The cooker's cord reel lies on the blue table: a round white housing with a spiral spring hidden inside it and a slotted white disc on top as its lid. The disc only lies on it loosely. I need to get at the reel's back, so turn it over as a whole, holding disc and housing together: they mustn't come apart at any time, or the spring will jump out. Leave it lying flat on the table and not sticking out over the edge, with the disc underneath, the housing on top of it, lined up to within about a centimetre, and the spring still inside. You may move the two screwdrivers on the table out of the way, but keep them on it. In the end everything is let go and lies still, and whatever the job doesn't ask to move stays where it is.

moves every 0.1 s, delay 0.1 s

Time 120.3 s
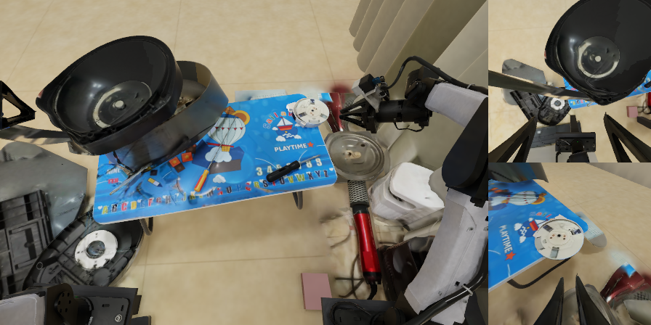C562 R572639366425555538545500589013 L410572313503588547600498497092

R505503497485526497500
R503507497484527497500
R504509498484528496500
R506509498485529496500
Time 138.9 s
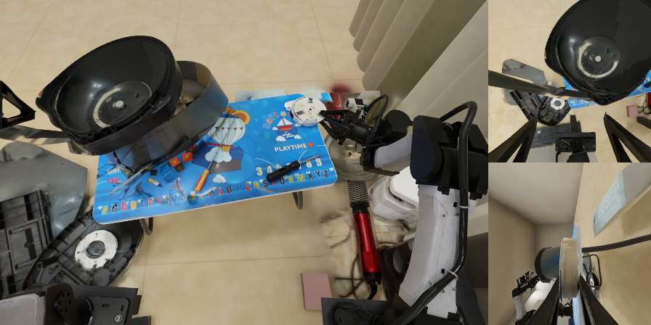C562 R557643368414499551498600498024 L410572313503588547600498497092

R501472500499499496500
R500473501503498494500
R500473501507498492500
R501473501508498492500
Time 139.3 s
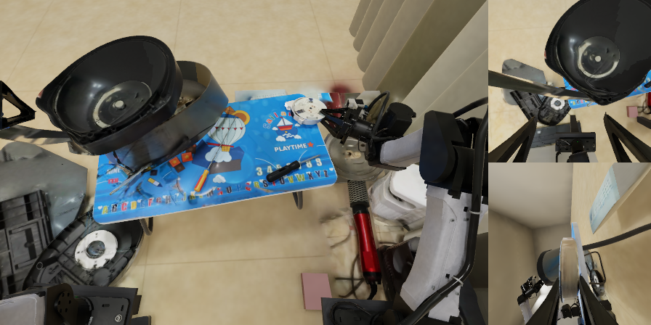C562 R557642367414507551499599485024 L410572313503588547600498497092

R501473501509498491500
R501472502509498491500
R501471503509498491500
R501471504509498491500
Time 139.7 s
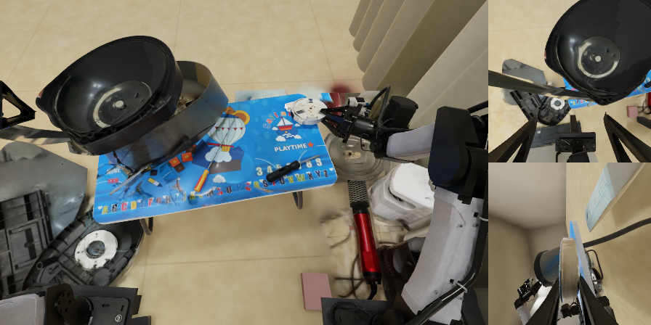C562 R557641366414513549504598482024 L410572313503588547600498497092

R501470506509498491500
R501470507510498490500
R501470508510498490500
R501476508510498490500
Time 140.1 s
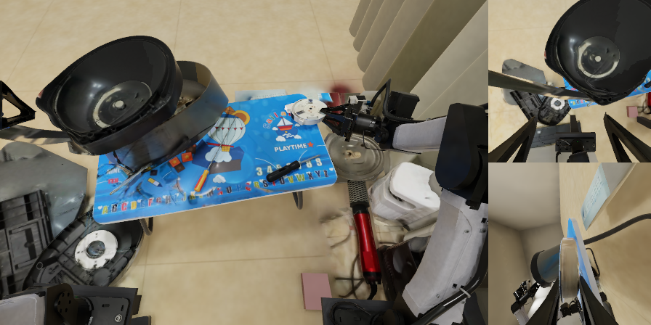C562 R557639365414521547511597477024 L410572313503588547600498497092

R501482509510498491500
R502489508511498493500
R502494508510499495500
R502495507508500496500
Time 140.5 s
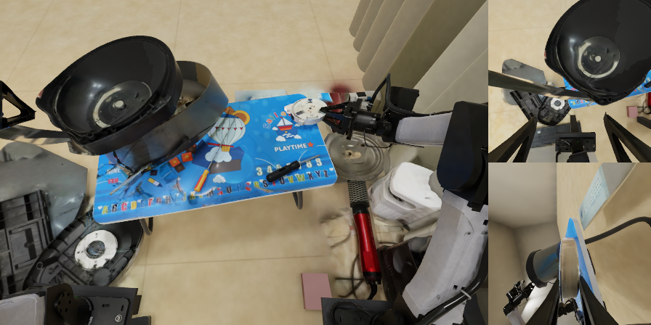C562 R556639366414524546516597480024 L410572313503588547600498497092

R502499507506500497500
R502503505505499498500
R502506505504499498500
R502508505504500498500
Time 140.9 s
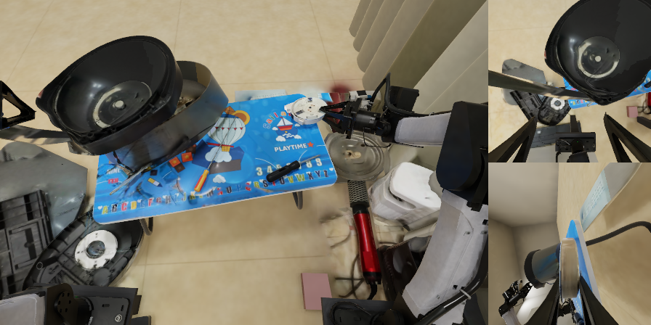C562 R557639366415523547517597483024 L410572313503588547600498497092

R502507504504500498500
R502509503502500498500
R502511502
R502512503
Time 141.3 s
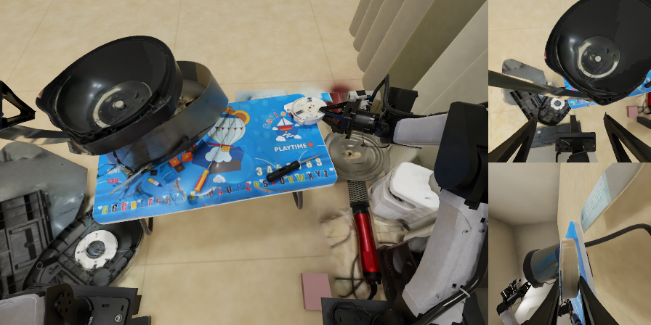C562 R557640367415523547518597485025 L410572313503588547600498497092

R502510503
R502509502
R502508502
R502508502
R502509502
R502508502
R502508502
R502508502
R502509502
R502508502
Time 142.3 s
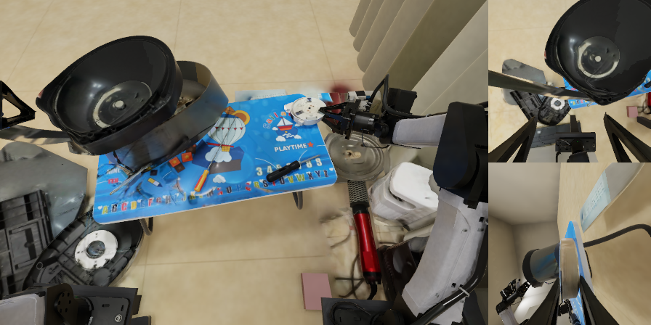C562 R556640367414522546518597486025 L410572313503588547600498497092

R502508502
R502508502
R502508502
R502508501
R502509501
R502509501
R502510501
R502510501
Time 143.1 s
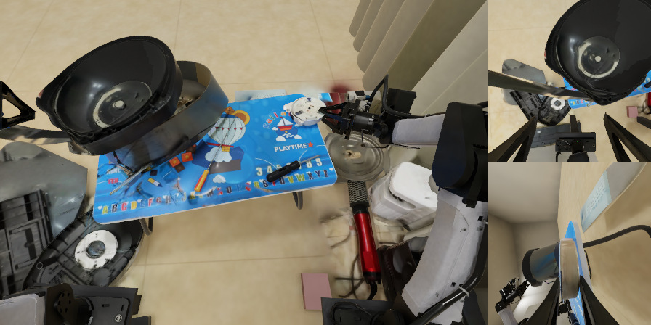C562 R556641367414522546518598487025 L410572313503588547600498497092

R502511501
R502510501
R502510501
R502510501
R502510501
R502510501
R502509501
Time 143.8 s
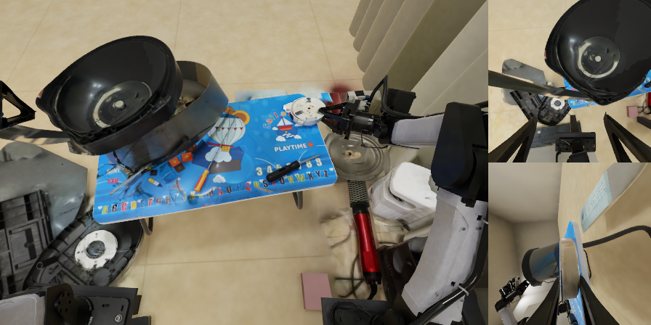C562 R556641367414521546518598488025 L410572313503588547600498497092

R502508501
R502507501499502499509
R502506501
R502505500
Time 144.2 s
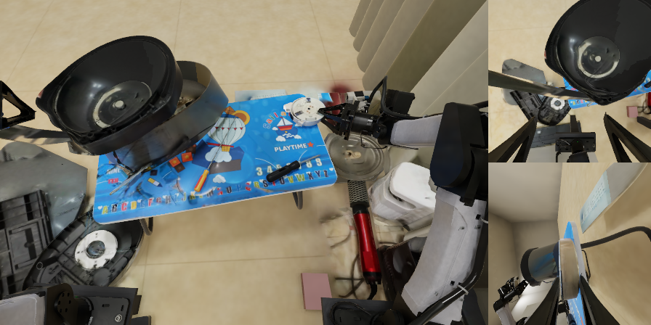C562 R556643367414521546518598489026 L410572313503588547600498497092

R502503500
R502503500
R502503500
R502503500
R502503500
R502503500
R502503500
R502502500
R501502500
R501502500
R501502499
R501502499498501500538
R501502499498501500538
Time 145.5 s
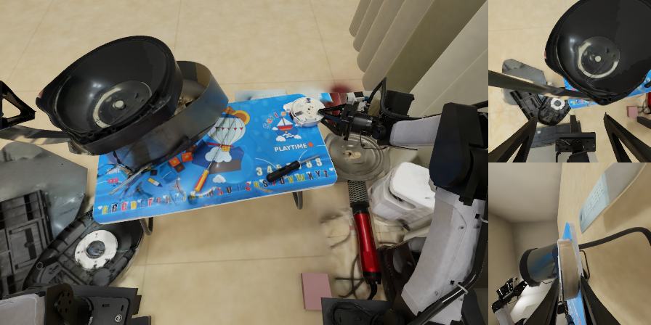C562 R557645368416525548520597485044 L410572313503588547600498497092

R499493498500498502519
R497483498503496503500
R496482498504496503500
R496482498504496503500
R497482497505496506500
R498482496506496508500
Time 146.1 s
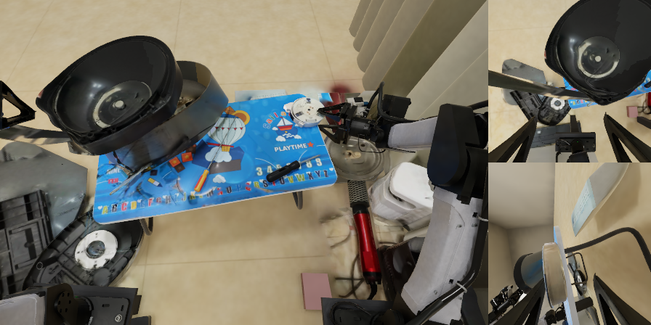C562 R558648368418527550522596484064 L410572313503588547600498497092

R498482494505496511500
R499482492504495512500
R499482490503494513500
R498482489502493513500
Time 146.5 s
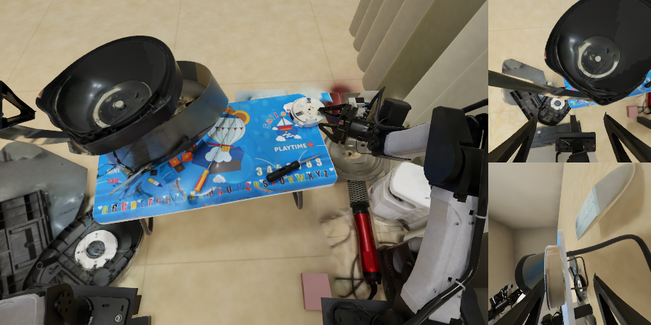C562 R558648369418520554518598490064 L410572313503588547600498497092

R498482488502492513500
R499481488502491512500
R500482488501491512500
R502481488502491511500
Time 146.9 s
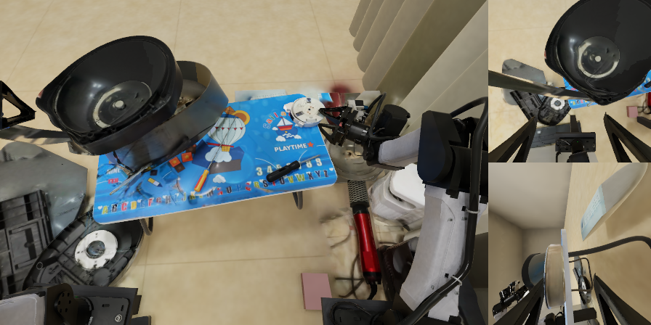C562 R558648369417510556509600495064 L410572313503588547600498497092

R502483487502492510500
R502484487501492510500
R501486488499491508500
R501487490498491505500
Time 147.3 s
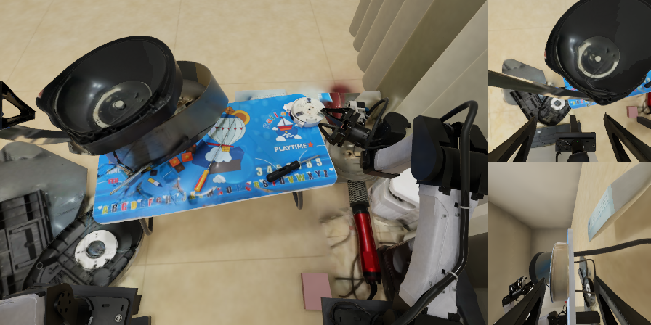C562 R558647368417501556500600498064 L410572313503588547600498497092

R501484492500491502500
R501480493504491501500
R501480493504491500500
R502481493505491500500
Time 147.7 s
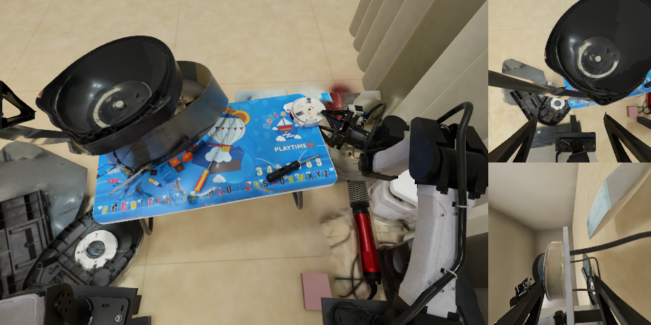C562 R558648368417501556497600494064 L410572313503588547600498497092

R502481493505492499500
R502480493505492499500
R501480493506492499500
R502480493506492499500
R502480493506492499500
R502480493506492499500
R501480493506492499500
R500500500500500500500
hold
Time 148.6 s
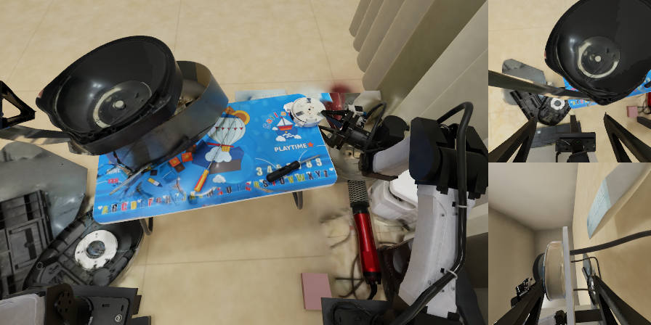C562 R558648368417501556497600493064 L410572313503588547600498497092

hold
R500497496501497500500
R499497495501496500500
R499497495501496500500
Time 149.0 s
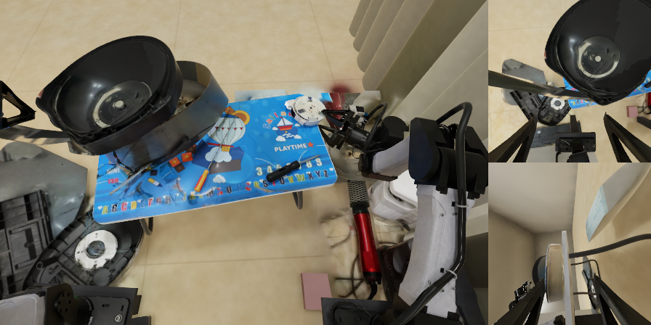C562 R559649369419502559497600493064 L410572313503588547600498497092

R499494495501496500500
R499492494501496500500
R499491494501496500509
R498489495501495500509
R498486495502495500511
R498482496503494500506
R498479496503494500508
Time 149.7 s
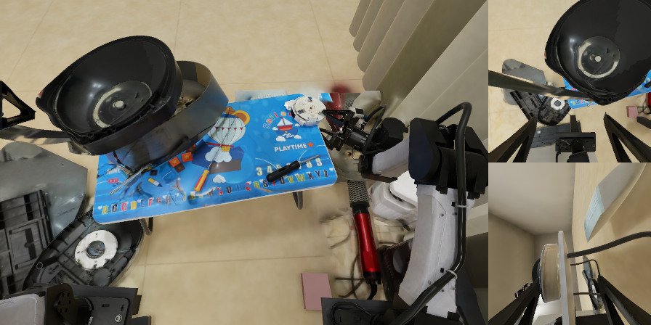C562 R559651368420503560497599490078 L410572313503588547600498497092

R498476497504494500505
R498470497505494500505
R498465497505494499500
R498460498506494499500
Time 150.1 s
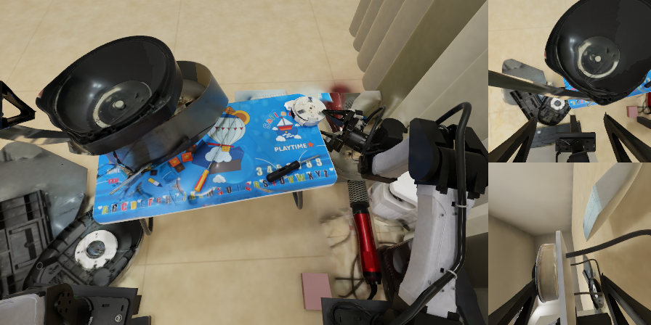C562 R559651368420504560496599488085 L410572313503588547600498497092

R499455499507494499500
R499459500509495499500
R499463500510495499500
R499467500510494499500
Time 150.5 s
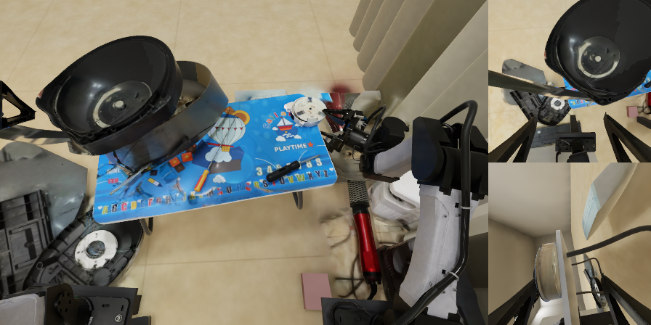C562 R559650367420505560495599485086 L410572313503588547600498497092

R499470500509494499500
R499471500508494499500
R499471500508494499500
R499471501508494499500
R498471500508494499500
R499471501509494499500
R499471501508494499500
R499471501508494499500
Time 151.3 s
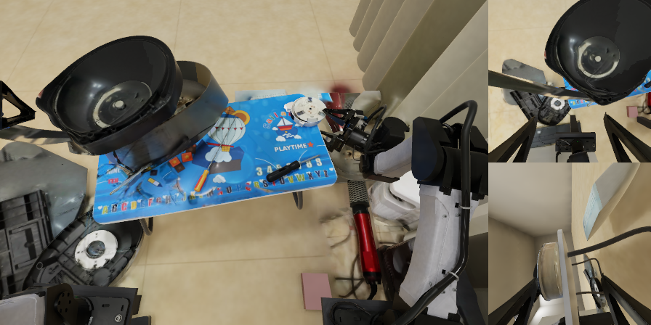C562 R559650367420505560495599486086 L410572313503588547600498497092

R499471501508494499500
R499472501508494499500
R499472501508494499500
R499471501508494499500
R499472501508494499500
R499472501508494499500
R500500500500500500500
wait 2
R498492498502497500500
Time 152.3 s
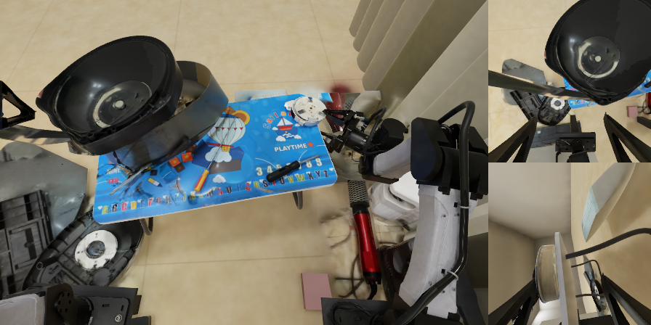C562 R559652368422506562495599485086 L410572313503588547600498497092

R497491497502496500500
R497491497502496500500
R497488497504496500500
R497486497505495500500
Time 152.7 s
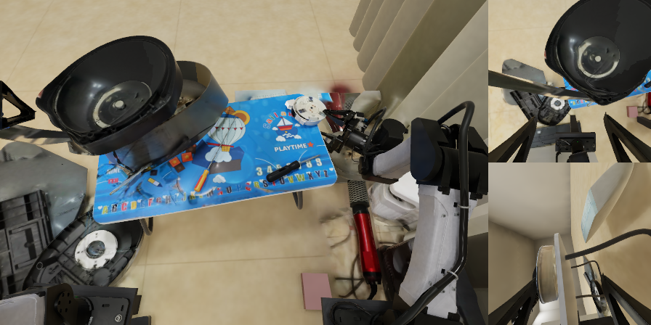C562 R560652368422506563495599485086 L410572313503588547600498497092

R497484497506495499500
R497482498507496499500
R498481499508496499500
R498481499508496499500
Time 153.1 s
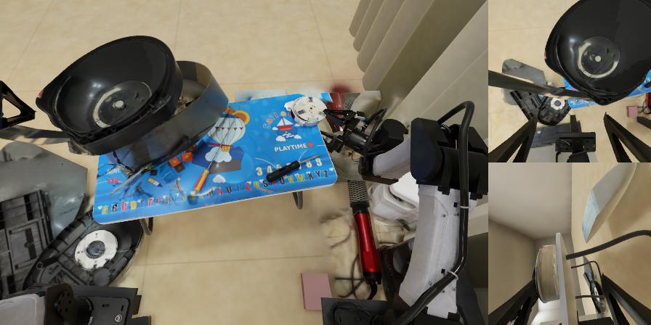C562 R560651368423505563496599487086 L410572313503588547600498497092

R498483498506495499500
R498485498505495500500
R497485498505496500500
R498485499505496500500
